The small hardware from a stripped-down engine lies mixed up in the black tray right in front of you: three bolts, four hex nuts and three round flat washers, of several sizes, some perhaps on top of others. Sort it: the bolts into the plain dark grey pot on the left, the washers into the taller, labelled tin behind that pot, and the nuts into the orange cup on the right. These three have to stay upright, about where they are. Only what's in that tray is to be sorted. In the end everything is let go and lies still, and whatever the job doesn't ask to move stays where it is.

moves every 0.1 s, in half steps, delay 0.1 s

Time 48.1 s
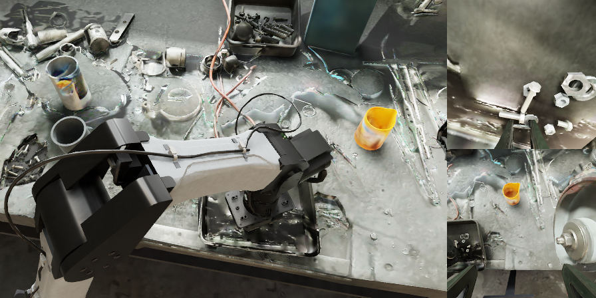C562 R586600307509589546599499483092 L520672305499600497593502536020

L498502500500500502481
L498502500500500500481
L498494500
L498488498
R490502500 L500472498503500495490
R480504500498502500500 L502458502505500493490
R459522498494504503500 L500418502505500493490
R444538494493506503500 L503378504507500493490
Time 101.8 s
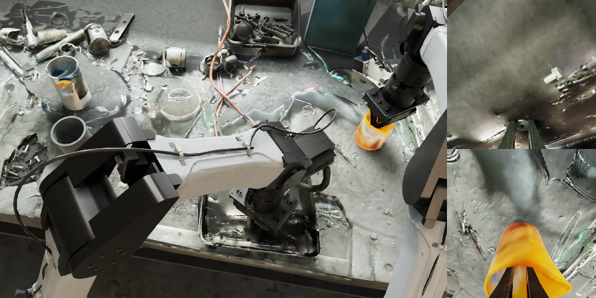C562 R586660351499600496590502544016 L523672307500600498578499437015

R500434498513500495500 L504426501505500493490
R500410498520500496500 L504396501505500493490
R499398496520500496500 L508348521510500488490
R499398492516500497500 L512308541517500481490
R494412479510500498500 L475318570520500478490
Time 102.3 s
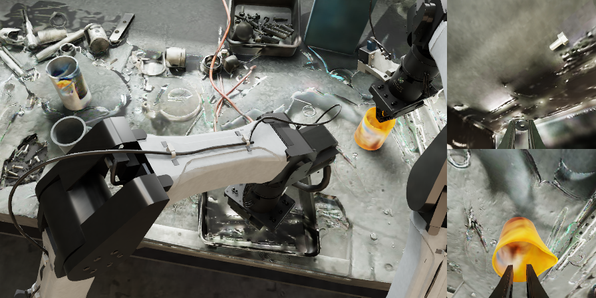C562 R586652351501600502590499544016 L519664304492599493578502437015

R492422467510500498500 L436346593523502479490
R489430453508500499534 L395392610520502486490
R487440441506500499534 L381422612520506490490
R488460449504500499516 L370440610521510494490
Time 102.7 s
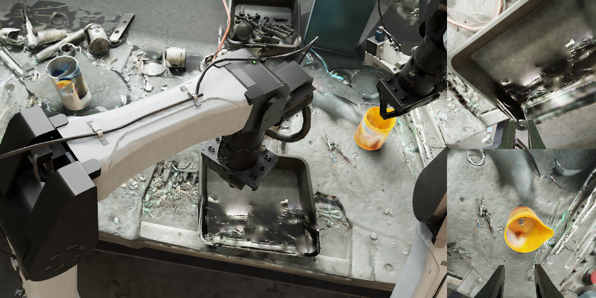C562 R585643347501600504590497544041 L508647316499600497580499441015

R490474457 L361452602520512498490
R493484475 L359456602521514502490
R495484485 L359456602523514502490
R496484491 L359454604523514502490
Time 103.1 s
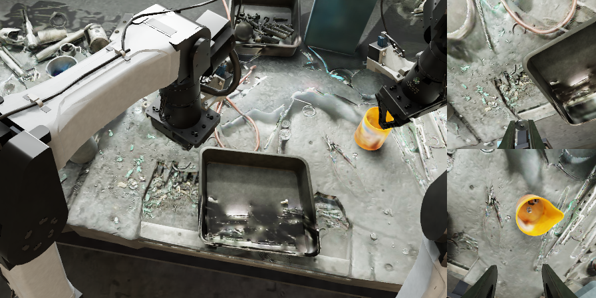C562 R584641341501600503590498544049 L487645332500600499582499442015

R496482491 L359452602523516504490
R496482491 L362450608523516504490
R496482491 L365454613523516506490
R497484493 L360462612520514506490
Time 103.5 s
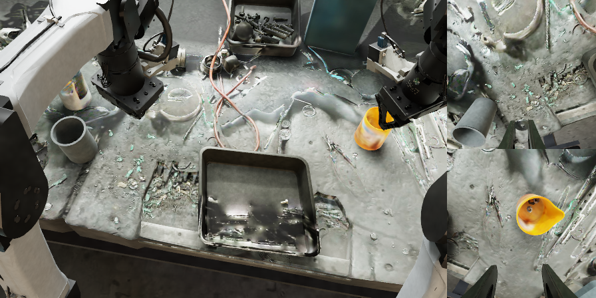C562 R584641341501600503590498544049 L467643345501600503581501442015

R497490496 L360464610518514509490
L365462603518514507490
L371462592516512507490
L389468578514512508490
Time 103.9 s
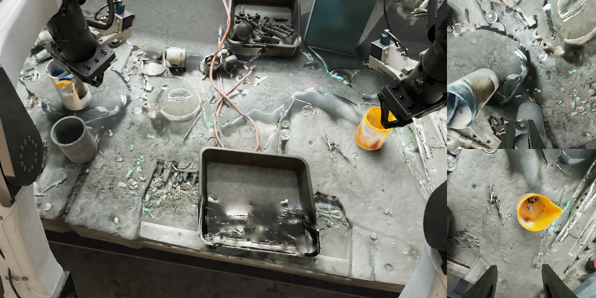C562 R584638340502600505590496544049 L443643364500600508581505441015

L405472567511510506490
L432480548511510504490
L450484536511508504490
L470476522511506504490
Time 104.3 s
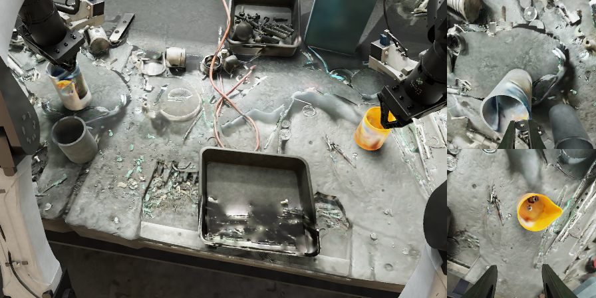C562 R583638340502600505590496544049 L429645373499600509579506439015

L479468520513506504490
L483462517513504504490
L485462517513502502490
L485462515513502502490
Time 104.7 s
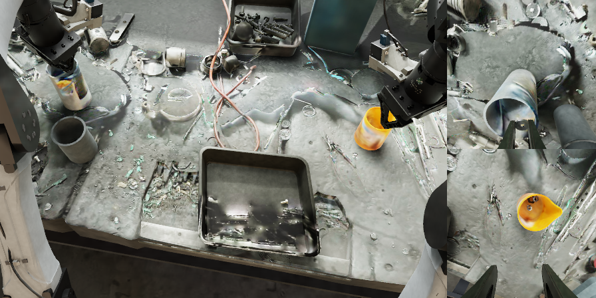C562 R583638340502600505590496544049 L428646374499600508578506438015

L484466513511502502490
L487472507509500502490
L493480503
L496486499
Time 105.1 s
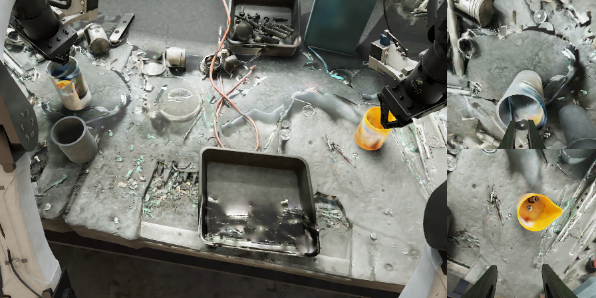C562 R583638340502600505590496544049 L427643376498599512577509437015

L498486498
L498488498
L498490498
L500490498
L500490498
L500490498
L500490498
L500490498
L500492500
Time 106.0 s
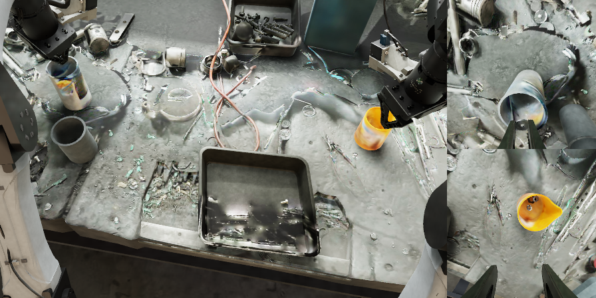C562 R584638340502600505590496544049 L426642376498599513577510437015

L500496500
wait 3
L496516501496500501490
L493528503494500503490
L493544503490500502490
L494558503486500501490
L494568503484500501490
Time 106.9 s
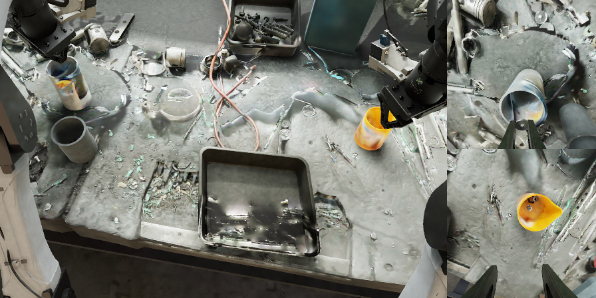C562 R584638340502600505590496544049 L426642376498599514577510438015

L494576503482500499490
L496568503484500499490
L496558503488500500490
L496546501490500500490
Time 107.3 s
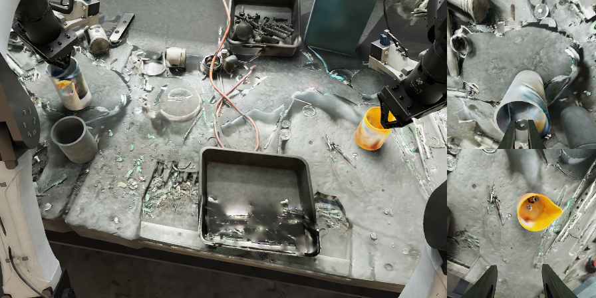C562 R584638340502600505590496544049 L426647376498600509577508437015

L496542501490500500490
L496542501490500500490
L496542501490500500490
L496542503492500500514
L496542501490500500506
L498536500492500500500
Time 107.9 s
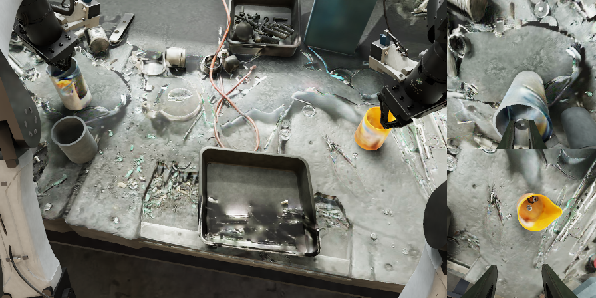C562 R584638340502600505590496544049 L426648376498600508577507437021

L498522500
L498506502
hold
hold
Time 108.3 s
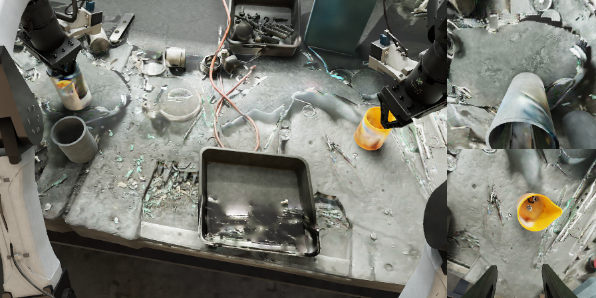C562 R584638340502600505590496544049 L426652376498600504578504437021

L500492502
L500486500504502501500
L500472500506502501500
L501462496509500502500
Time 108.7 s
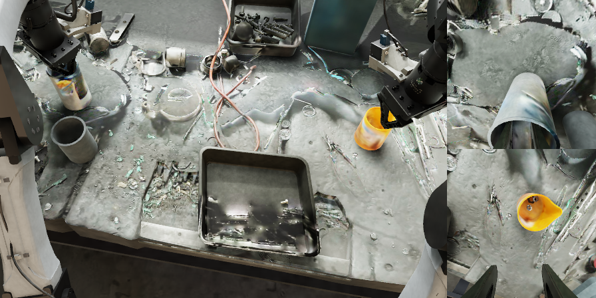C562 R584638340502600505590496544049 L425652376498600505577505437021

L503440493513500502500
L502416491519500503500
L528412478517502503500
L554420463513504502500
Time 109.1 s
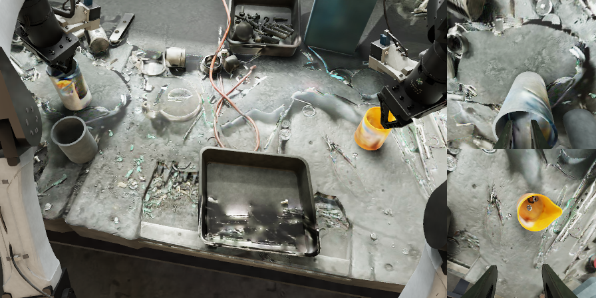C562 R584638340502600505590496544049 L425648376497600508577508437021

L595450441506510499508
L631476428502514498508
L649490419500520498505
L651490416500520498500
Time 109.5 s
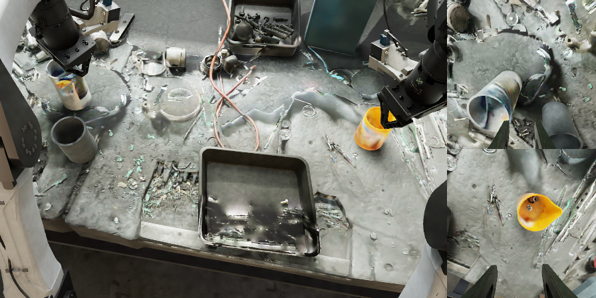C562 R584638340502600505590496544049 L440643368497599510572509431029

L645492416499522496500
L642494414499524496500
L641496414499526496500
L640496412497528496500
